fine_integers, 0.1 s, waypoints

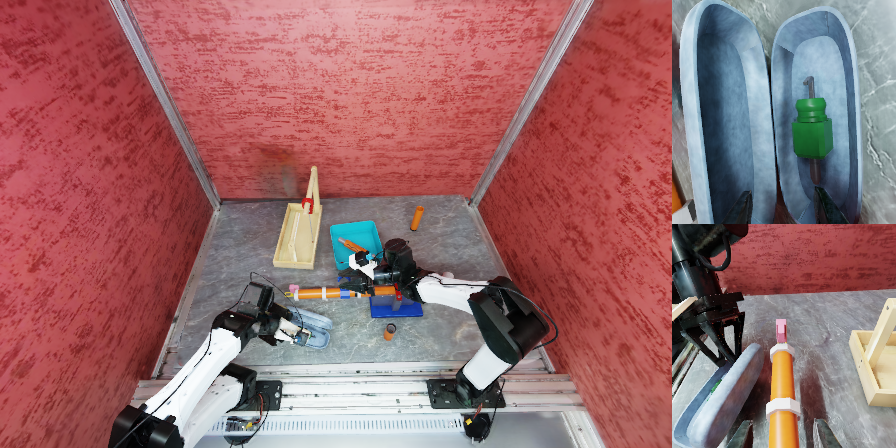R 273 28 158, -1 97 -24, 100 1 -1, 36. L 177 186 65, 28 -47 -84, -82 35 -46, 36. Camera -116 51 888, 64 0 -77, -1 -100 0
27272,2825,15828,-13873,-13846,-10690,3559,17671,18616,6450,15573,-25725,8901,3585

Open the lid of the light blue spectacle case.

27270,2821,15761,-13785,-13939,-10643,3630,16143,18573,6237,15903,-23450,6905,3532
